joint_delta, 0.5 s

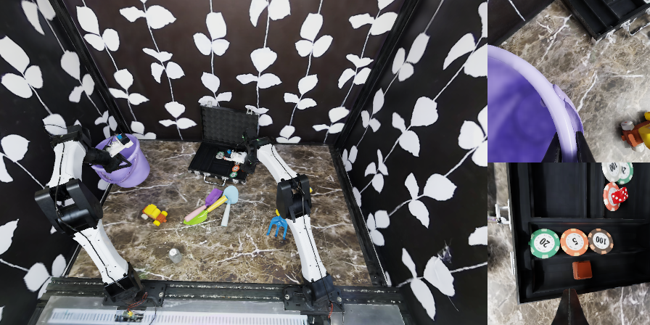R joints 23 143 135 -59 -8 -54, 520 -60 72, 29 27 -92, 94 -24 23, 0. L joints 26 118 114 -72 34 69, 439 426 180, 43 -41 -81, -72 -70 -3, 14. Camera -124 -55 875, 64 0 -77, 2 -100 2

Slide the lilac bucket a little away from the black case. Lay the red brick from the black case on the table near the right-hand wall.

R504505501509518500540 L499517504486498494537
